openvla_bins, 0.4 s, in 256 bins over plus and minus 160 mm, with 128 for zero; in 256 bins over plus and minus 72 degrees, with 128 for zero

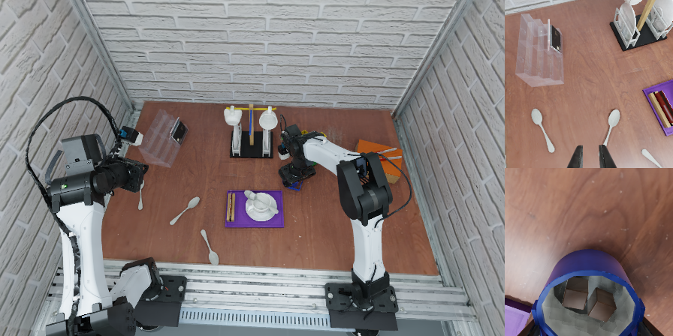R 150 47 1039, -2 49 87, 90 -38 23, 67. L -294 -1 767, 24 -19 95, 94 28 -18, 14. Camera 932, -1 -54 -84

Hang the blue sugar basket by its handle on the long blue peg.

129 124 119 128 128 128 169 128 128 128 128 128 128 38
